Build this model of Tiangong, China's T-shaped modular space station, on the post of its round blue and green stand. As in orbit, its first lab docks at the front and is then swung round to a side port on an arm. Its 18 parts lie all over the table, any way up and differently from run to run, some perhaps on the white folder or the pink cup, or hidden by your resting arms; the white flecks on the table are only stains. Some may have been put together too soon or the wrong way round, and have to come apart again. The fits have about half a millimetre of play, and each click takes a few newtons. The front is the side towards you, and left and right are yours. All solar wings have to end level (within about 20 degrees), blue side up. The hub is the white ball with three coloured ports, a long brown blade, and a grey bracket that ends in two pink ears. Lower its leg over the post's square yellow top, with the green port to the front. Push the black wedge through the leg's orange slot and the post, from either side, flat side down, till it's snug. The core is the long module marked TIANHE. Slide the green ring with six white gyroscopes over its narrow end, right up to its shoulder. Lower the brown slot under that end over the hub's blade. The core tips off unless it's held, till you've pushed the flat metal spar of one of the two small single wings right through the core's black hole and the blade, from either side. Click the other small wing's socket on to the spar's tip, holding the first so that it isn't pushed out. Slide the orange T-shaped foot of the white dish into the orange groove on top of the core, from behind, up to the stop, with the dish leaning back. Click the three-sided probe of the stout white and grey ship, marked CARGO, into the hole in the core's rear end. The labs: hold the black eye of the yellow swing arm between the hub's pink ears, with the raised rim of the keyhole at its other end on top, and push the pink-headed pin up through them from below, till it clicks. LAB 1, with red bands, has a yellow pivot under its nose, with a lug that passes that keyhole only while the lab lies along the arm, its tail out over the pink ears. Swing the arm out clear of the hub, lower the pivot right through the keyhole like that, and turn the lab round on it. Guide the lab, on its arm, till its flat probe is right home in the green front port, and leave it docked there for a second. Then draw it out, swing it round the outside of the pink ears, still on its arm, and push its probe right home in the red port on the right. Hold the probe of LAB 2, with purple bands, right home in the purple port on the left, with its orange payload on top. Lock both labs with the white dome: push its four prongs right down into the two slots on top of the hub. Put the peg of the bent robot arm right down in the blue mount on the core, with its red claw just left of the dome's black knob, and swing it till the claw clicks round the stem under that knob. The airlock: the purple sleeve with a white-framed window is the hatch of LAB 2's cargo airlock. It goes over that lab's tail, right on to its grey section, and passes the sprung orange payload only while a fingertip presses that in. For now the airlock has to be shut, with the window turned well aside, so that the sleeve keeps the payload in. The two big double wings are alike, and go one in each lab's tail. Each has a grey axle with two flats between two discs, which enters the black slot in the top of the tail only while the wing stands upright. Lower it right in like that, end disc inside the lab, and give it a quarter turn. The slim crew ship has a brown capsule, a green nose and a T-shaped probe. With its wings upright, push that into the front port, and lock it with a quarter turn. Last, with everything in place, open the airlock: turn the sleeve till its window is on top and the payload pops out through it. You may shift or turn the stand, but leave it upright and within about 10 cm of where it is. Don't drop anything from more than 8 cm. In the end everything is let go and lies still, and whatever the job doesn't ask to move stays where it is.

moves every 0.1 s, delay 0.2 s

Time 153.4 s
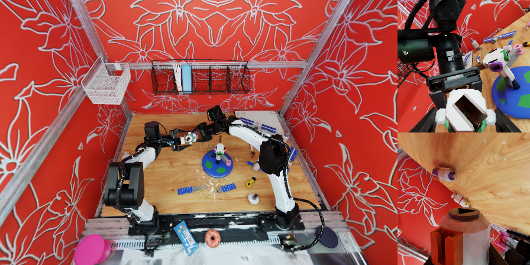C550 R495678389418557502539558428048 L494662376596512527512566426066

R489492485500492504490 L503519514497493504490
R488491483499492505490 L500500500500500500490
R488491483499492505490
R488491483499492505490
